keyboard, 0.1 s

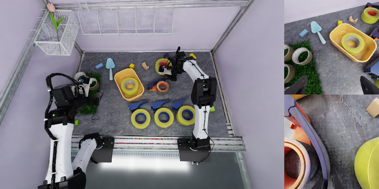R 145 813 460, -58 82 1, 4 2 100, 10. L -283 618 271, 27 65 71, 94 -1 -35, 91. Camera 851, -3 93 38, 100 3 0

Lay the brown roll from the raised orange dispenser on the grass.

R> x10
